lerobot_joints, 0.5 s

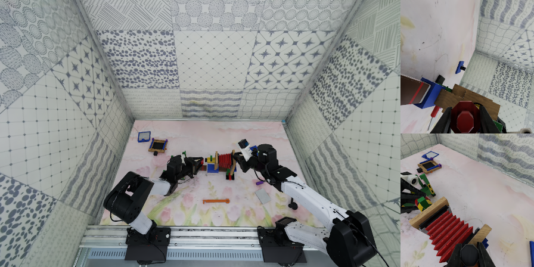R joints 22 69 43 -6 -16 -10, 327 -113 197, 64 58 -51, 67 -74 0, 17. L joints -27 92 27 47 21 -98, 337 67 116, 62 -73 -30, 40 -3 91, 32. Camera -95 65 906, 62 1 -78, 1 -100 0
{"right_j1.pos": 22.2, "right_j2.pos": 68.8, "right_j3.pos": 43.2, "right_j4.pos": -6.1, "right_j5.pos": -16.3, "right_j6.pos": -10.3, "right_grip.pos": 19, "left_j1.pos": -26.8, "left_j2.pos": 92.2, "left_j3.pos": 26.8, "left_j4.pos": 47.3, "left_j5.pos": 21.2, "left_j6.pos": -97.9, "left_grip.pos": 37}

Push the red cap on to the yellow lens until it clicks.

{"right_j1.pos": 22.2, "right_j2.pos": 68.8, "right_j3.pos": 43.2, "right_j4.pos": -6.1, "right_j5.pos": -16.3, "right_j6.pos": -10.3, "right_grip.pos": 0, "left_j1.pos": -27.2, "left_j2.pos": 89.9, "left_j3.pos": 26.3, "left_j4.pos": 48.5, "left_j5.pos": 20.4, "left_j6.pos": -99.3, "left_grip.pos": 0}
